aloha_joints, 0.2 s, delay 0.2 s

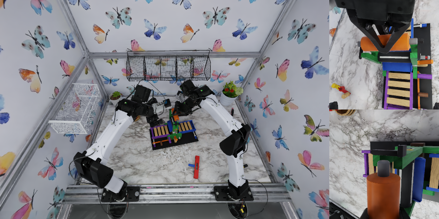R joints 32 122 132 -77 -20 29, 377 -1 228, 13 49 -86, 16 -87 -47, 28. L joints -25 89 96 -58 20 47, 333 88 288, 39 -55 -74, -92 -27 -28, 94. Camera -117 68 881, 63 0 -78, -1 -100 0
[-0.441, 1.550, 1.673, -1.020, 0.357, 0.825, 0.99, 0.557, 2.135, 2.306, -1.342, -0.345, 0.498, 0.29]

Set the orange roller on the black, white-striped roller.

[-0.441, 1.550, 1.673, -1.020, 0.357, 0.825, 1.00, 0.558, 2.091, 2.213, -1.249, -0.370, 0.517, 0.00]
